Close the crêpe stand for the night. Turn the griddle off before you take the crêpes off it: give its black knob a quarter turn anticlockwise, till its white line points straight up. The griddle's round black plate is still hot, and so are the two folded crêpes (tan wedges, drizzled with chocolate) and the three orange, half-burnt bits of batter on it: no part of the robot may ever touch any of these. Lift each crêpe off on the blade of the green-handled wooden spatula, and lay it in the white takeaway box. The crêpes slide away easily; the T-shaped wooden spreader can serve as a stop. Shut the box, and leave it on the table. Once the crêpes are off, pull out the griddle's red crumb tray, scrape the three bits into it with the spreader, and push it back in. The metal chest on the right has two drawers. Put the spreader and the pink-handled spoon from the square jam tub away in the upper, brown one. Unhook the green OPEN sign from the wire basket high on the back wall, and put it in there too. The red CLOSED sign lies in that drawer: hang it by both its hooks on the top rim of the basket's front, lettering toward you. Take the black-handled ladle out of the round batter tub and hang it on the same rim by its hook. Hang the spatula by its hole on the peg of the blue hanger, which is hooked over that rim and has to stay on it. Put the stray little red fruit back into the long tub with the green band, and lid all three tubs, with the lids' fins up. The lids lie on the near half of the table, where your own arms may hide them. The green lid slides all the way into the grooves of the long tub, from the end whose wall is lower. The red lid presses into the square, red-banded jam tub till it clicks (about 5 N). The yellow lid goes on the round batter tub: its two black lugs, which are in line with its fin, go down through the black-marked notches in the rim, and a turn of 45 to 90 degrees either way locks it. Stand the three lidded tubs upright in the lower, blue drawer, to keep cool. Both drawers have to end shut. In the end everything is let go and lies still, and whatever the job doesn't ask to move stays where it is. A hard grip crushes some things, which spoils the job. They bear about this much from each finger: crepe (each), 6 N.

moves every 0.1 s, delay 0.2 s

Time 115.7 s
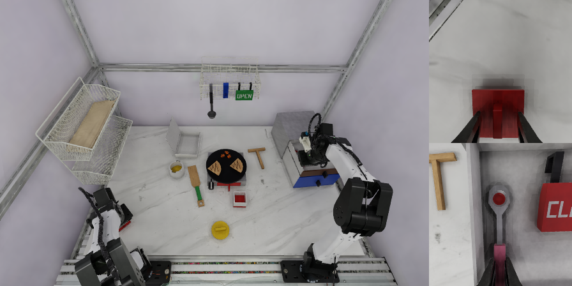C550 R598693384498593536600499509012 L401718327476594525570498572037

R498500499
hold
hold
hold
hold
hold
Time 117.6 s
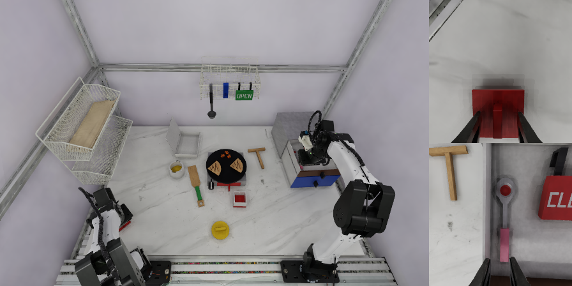C550 R594686380494594532599502512023 L401718327476594525570498572037

R484463536529508498500
R492465542531511497540
R494462547533512496540
R494458548535513496540
R495453550536514496530
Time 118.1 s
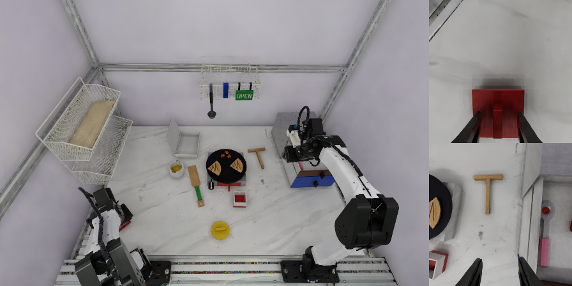C550 R575678383485586549598506519062 L401718327476594525570498572037

R496449551537515497521
R496446551538515497506
R496445550539516498500
R496442549540516499500
R496438548540516500500
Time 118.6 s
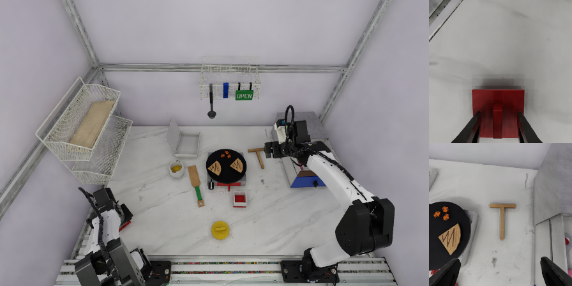C550 R561673392485572568598501520092 L401718327476594525570498572037

R496436548541517501500
R496436548540517502500
R496441547539517503500
R496445546538517504500
R496446545537517505500
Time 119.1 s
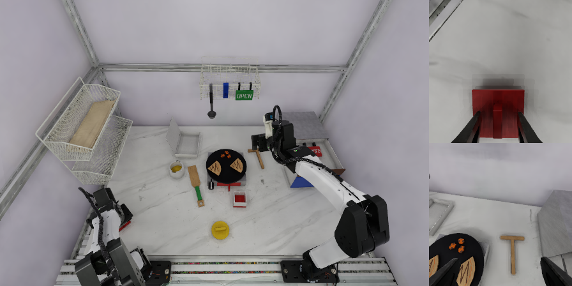C550 R547662401484548586598497520092 L401718327476594525570498572037

R496443542538517505500
R497440540538517506500
R508441533533517506500
R511436530532517507500
R514432527532517508500
